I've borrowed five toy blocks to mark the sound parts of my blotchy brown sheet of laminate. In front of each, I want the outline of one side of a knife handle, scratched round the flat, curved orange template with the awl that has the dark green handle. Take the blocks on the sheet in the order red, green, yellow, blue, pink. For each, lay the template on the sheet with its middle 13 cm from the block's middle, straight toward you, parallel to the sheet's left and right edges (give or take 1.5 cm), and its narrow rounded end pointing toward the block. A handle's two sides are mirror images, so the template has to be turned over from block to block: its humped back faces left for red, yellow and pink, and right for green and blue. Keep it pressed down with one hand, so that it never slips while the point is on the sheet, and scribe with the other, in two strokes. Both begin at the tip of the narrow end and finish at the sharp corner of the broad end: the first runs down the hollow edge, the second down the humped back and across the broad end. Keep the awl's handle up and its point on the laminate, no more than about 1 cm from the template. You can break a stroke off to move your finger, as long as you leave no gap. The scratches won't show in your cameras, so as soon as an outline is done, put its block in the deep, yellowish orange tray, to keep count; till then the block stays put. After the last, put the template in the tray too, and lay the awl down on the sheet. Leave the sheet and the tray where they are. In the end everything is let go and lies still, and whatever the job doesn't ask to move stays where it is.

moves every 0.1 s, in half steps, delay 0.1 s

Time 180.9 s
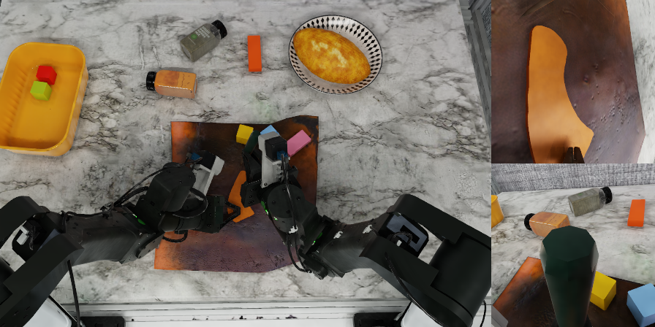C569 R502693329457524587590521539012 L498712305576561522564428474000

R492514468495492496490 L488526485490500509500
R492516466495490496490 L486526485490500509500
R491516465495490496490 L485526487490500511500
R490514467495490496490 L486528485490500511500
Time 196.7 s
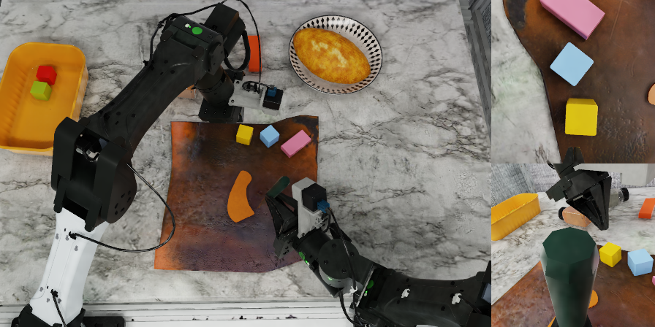C569 R512686306443519580582525552012 L498698347536593492477501403000

L496510494
L495510496
L497508497
L498506499
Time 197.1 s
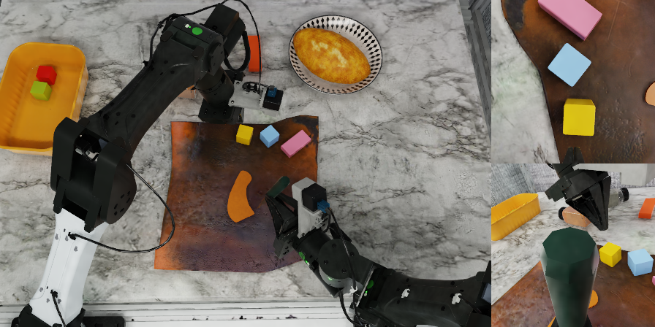C569 R512686306443519580582525552012 L498698346536593492477500403000

L498504499
L498504499
L498504499
L498504499
L498504499
L497504501
L498504499
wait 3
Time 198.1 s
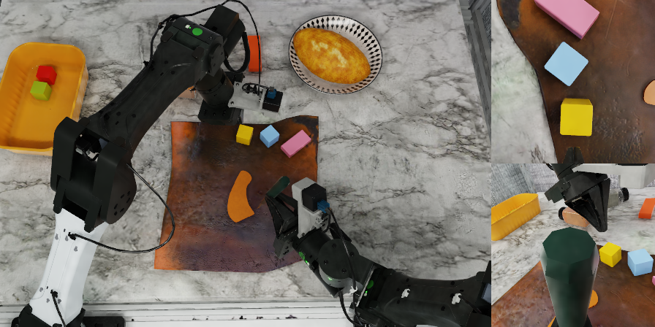C569 R512686306443519580582525552012 L498699346536593491477500403000

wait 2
L501500504500500500540
L503500505502500501540
L506504508503500499540
L510508514505502497525
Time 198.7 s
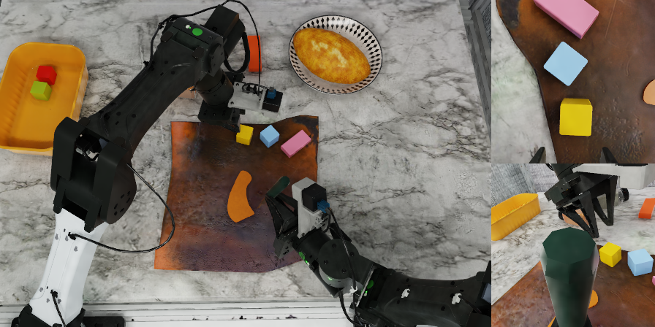C569 R512686306443519580582525552012 L498699346536593491477499403040

L516522514508504496519
L522536516510506495507
L523558508508508496500
L520568503503506499500
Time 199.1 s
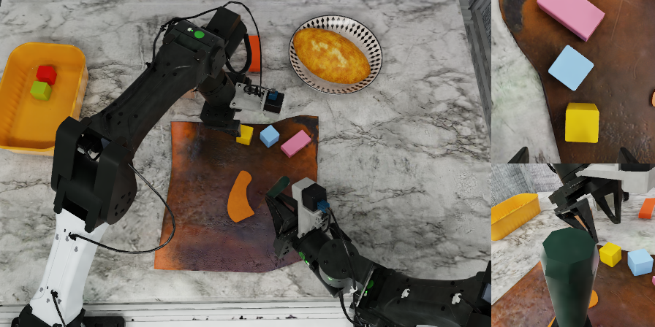C569 R512686306443519580582525552012 L499701347537593493475502403060

L516562501
L511558499497502501500
L504554495
L500544494494500504500
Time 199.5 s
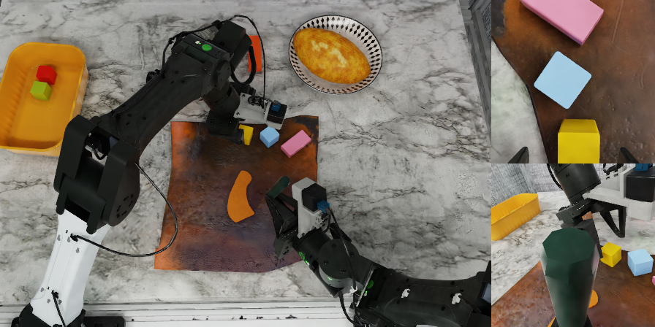C569 R512686306443519580582525552012 L501707345537593492473503404060

L498540493494500504500
L499534496494500504500
L499532497495500503500
L499532497
L499532497495500503500
L499532497495500503500
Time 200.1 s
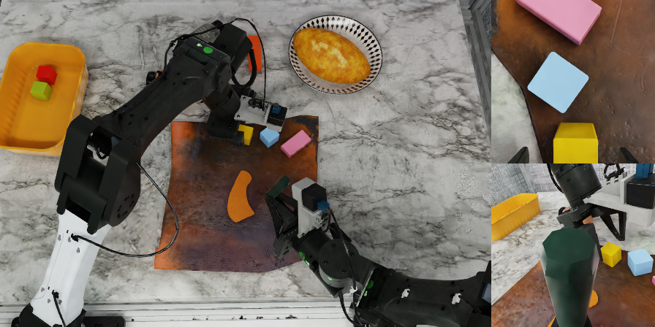C569 R512686306443519580582525552012 L501708345536593492473502404060

L499530497
L499522497
L500510500
hold
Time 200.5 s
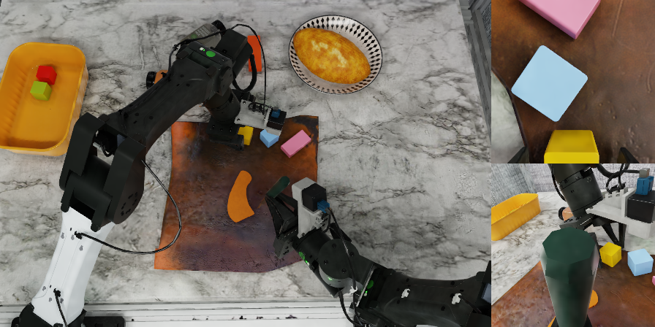C569 R512686306443519580582525552012 L501712344535593489473499404060

L501496503
L502496501
L502496501
hold
L502496501
hold
L501496503
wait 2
R511526491488496485490 L502496501500500500460
R523552482476494471490 L502496501500500500460
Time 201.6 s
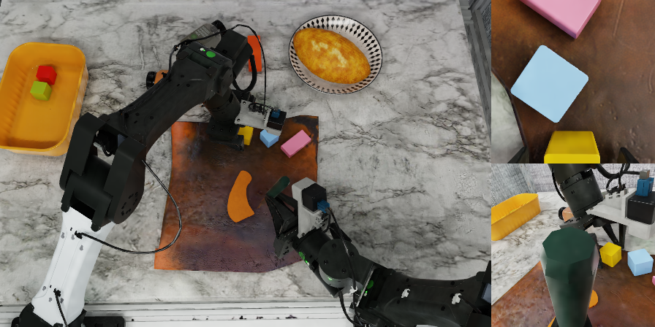C569 R512686306443519580582525552012 L501713344535593489473499404052

R532558468459490465490 L502496501500500500460
R534562456444488460490 L500498500500500500471
R520556448427488461490 L497498495497500501472
R509556436413488458490 L496498492497500503472
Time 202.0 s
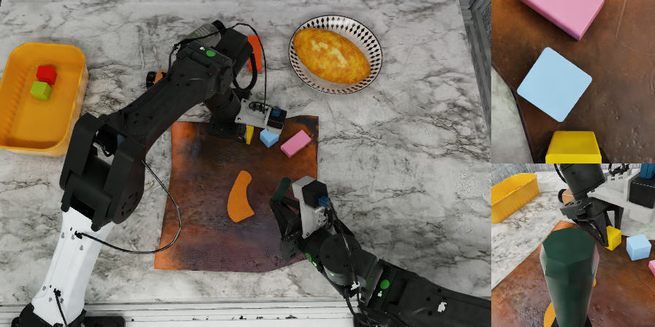C569 R514686303442530576582524552012 L501712345536593490473500404029

R494568430401492454490 L496468494499498502490
R487574424394494450490 L499436497503498499490
R484574423393500447490 L487416506504488499490
R487562420394506445490 L475400513506478500490
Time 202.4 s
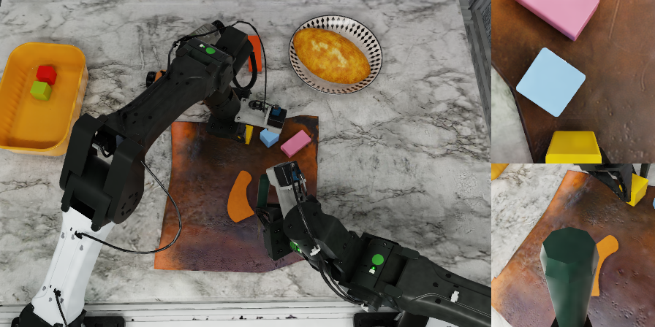C569 R507686298447567552584531545012 L501710344535593489473499404029

R489544418398514447490 L434398522506456502490
R489536418399518443490 L396394533507436504490
R494534418401524437490 L338404543506414506490
R499530415403528432490 L304422548505402510490
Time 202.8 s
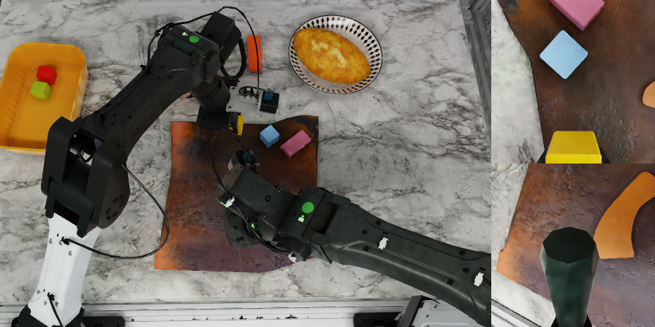C569 R496689293466592518592529526012 L493699345535593494490498400029

R492530423411530432490 L289440543504398512490
R487526432417530434490 L289450537503398511490
R475540454435526449490 L293458532503398511490
R467550472451520463490 L294460530503398509490
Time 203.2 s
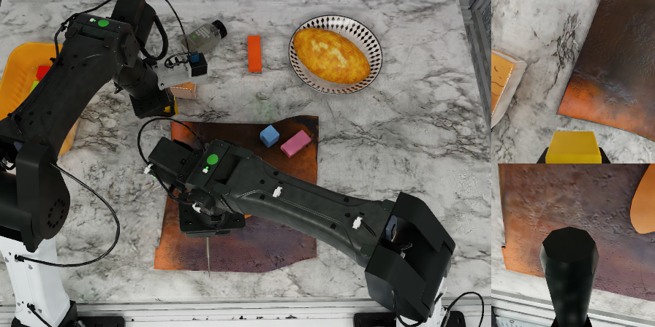C569 R483694291488598486599514507012 L460692351529596508540495409029

R484568478468512475490 L294460534508396509490
R495578484480504483490 L294456536510396508490
R518572479486502485490 L291476538508398509490
R524566479488500485490 L291494538506398508490
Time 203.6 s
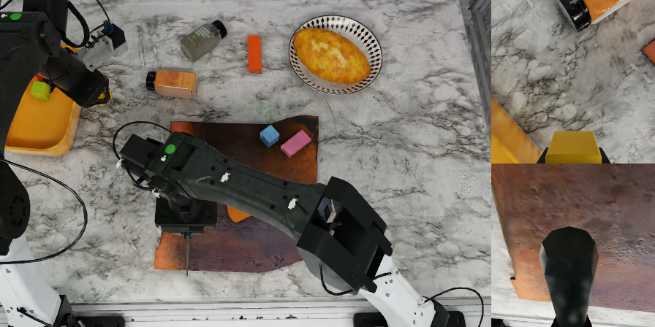C569 R475704292493597477600508501012 L428689355518597518580496441029

R536550474487500483490 L304502548512410508490
R539538473485500480490 L319516555514420509490
R541528472485500480490 L365548545514444509490
R541520472485500480490 L398568540514462509490
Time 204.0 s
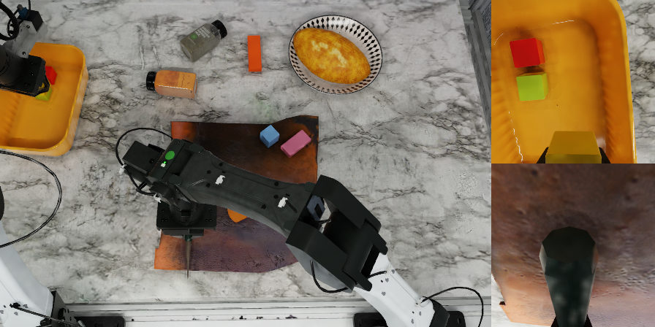C569 R475710292493597476600507501012 L399691361506596526598499481029

R539518471485500480490 L443582525510480508490
R539518471485500480490 L470594513506490506490
R539518471485500482490 L484588499501494504490
R539516473485500482490 L486574491497494503490
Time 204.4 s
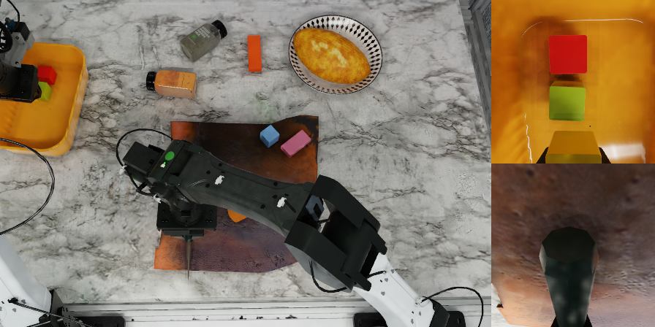C569 R475710292494597476600507501012 L392704363503596527599499490029

R539516473485500482490 L485546493499494504490
R536512474487502483490 L487530489497494503490
R532508479490502486490 L486518491499494504490
R524502485493500489490 L485512493499494504490
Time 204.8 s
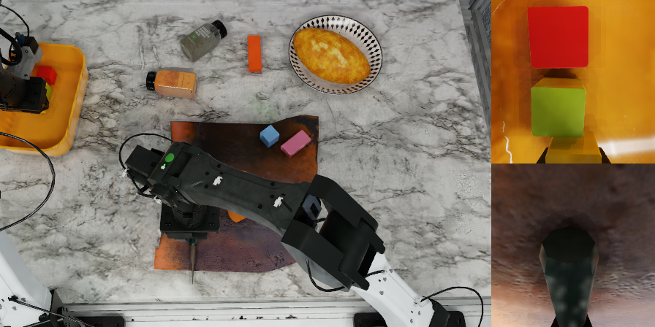C569 R477712290497596473600503501012 L392710361504597525599498490029

R513498492496500494490 L485512493499494504490
R506496496 L485512493499494504490
L485512493499494504490
L485512493499494504490
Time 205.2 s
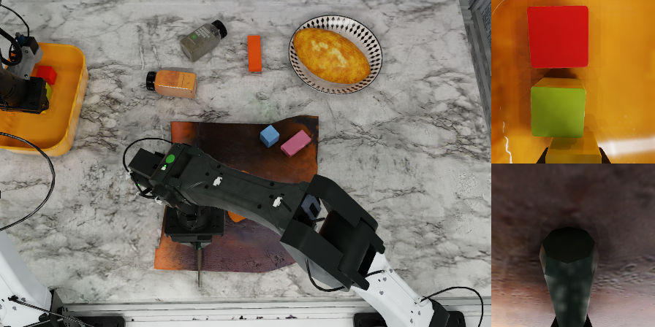C569 R480712288502595470600499501012 L392710361504597525599498490029

R497500503 L485510495499496504490
R497500503 L486506497
R497500503 L489502501
R497500503 L496500501
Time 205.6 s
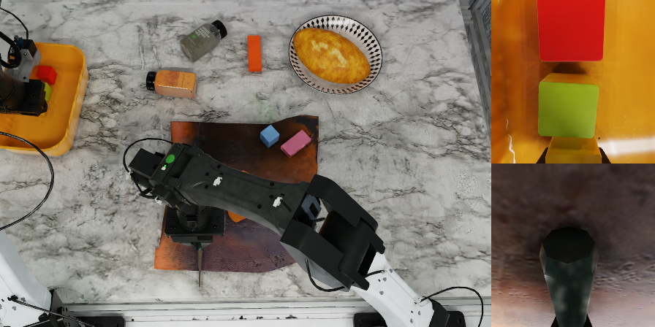C569 R480712288502595470600498501012 L391712361502597524600499492029

R497500503
R497500503
R497500503
R497500503
R497500503
R497500503
R497500503
R497500503
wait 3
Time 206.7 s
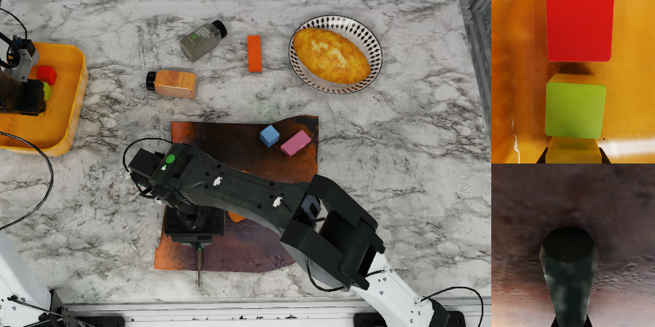C569 R480712288502595470600499501012 L390712361502597524600500492029

R499498502500500500533 L503500499500500500514
R500498500500500500533 L503502497500500500512
R503496499501500498524 L503488499500500500511
R506494496 L501474503
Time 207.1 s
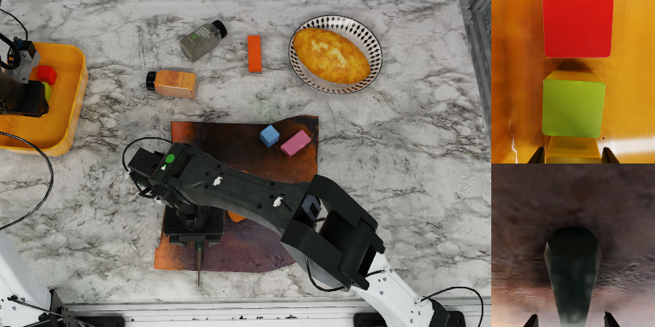C569 R480712288501595470600499501043 L390713360502597523600500492038

R507466498 L503448497
R506438500502502501500 L505424491500500500500
R511420512508506501500 L504392493
R520414523513510498500 L504364495504500501500
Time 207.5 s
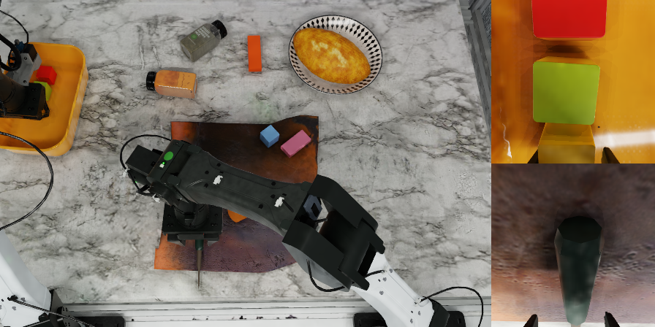C569 R479709289501596470600500501043 L391712358503598519600498492038

R535416554523522499500 L502374501504500501500
R545422585534532499500 L502398501
R569436620540544499500 L501428503504500501500
R586454639546552496500 L500442506506500502500
